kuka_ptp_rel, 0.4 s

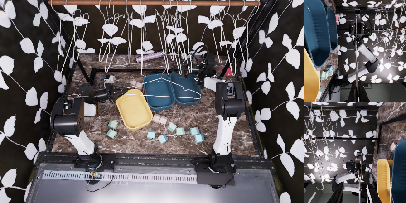R joints 6 123 79 43 -78 89, 470 -90 216, 10 99 0, -1 0 -100, 36. L joints 5 97 31 74 79 -98, 323 162 197, 26 -97 2, 1 2 100, 4. Camera -170 9 961, 49 1 -87, 3 -100 0

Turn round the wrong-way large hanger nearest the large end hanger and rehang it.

R: PTP_REL {A1 1.32, A2 -0.34, A3 1.94, A4 -13.43, A5 2.46, A6 -9.73}
R: GRIP(36.4)
L: PTP_REL {A1 0.00, A2 -0.07, A3 -0.03, A4 -0.01, A5 0.00, A6 0.01}
L: GRIP(0.0)
